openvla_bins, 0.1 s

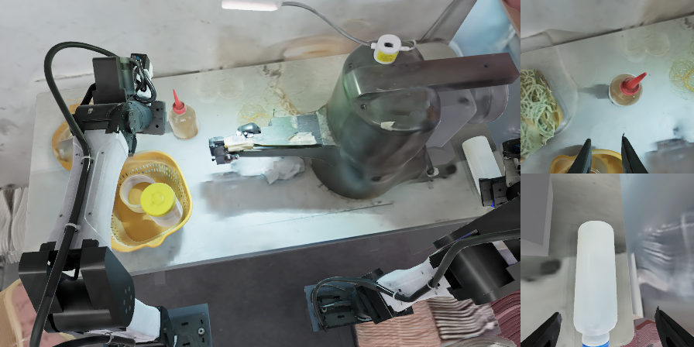R 551 10 854, 20 -36 91, 93 -22 -29, 86. L -232 -125 797, 1 -21 98, 100 7 0, 25. Camera 874, 1 -38 -92

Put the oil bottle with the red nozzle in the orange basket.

128 128 128 128 128 128 239 130 124 129 132 129 131 72
